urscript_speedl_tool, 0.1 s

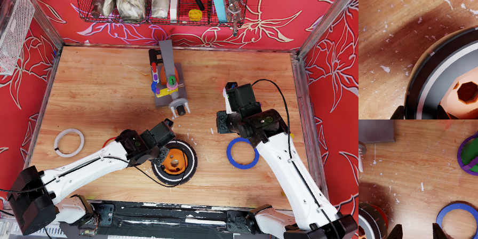R 146 690 278, -16 90 41, 99 12 12, 33. L -82 802 204, 14 96 23, 85 0 -53, 31. Camera 890, -1 93 38, 100 1 0

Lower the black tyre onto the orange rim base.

speedl(in_tool([0.000, 0.000, 0.000, 0.00, 0.00, 0.00]), a=5) # right
rq_move(167) # right
speedl(in_tool([0.000, 0.000, 0.000, 0.00, 0.00, 0.00]), a=5) # left
rq_move(255) # left
